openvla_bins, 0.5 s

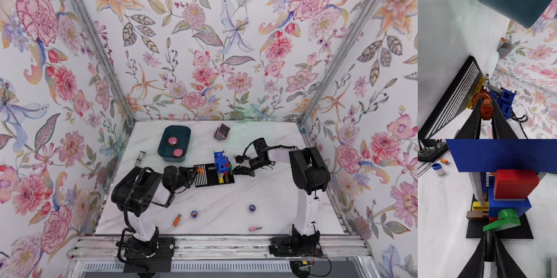R 142 175 949, -82 44 37, -13 -77 63, 16. L -68 161 924, 62 -32 71, -1 -91 -41, 17. Camera 882, 1 -63 -77

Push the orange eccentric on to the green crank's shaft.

128 128 128 128 128 128 25 139 128 130 126 128 126 0
